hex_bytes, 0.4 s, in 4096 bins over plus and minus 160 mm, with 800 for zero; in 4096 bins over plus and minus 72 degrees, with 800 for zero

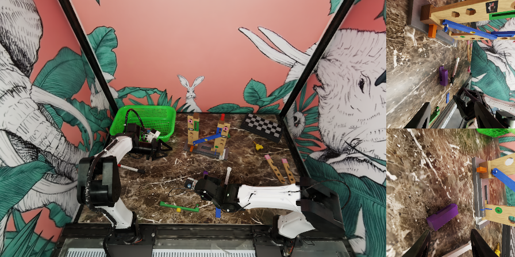R 62 779 328, -24 69 68, 28 -63 73, 50. L -119 718 451, 87 48 14, 48 -88 2, 55. Camera 879, 1 77 64, 100 -1 0

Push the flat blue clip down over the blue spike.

7BC6E17648A17F464878280080080080080080066F
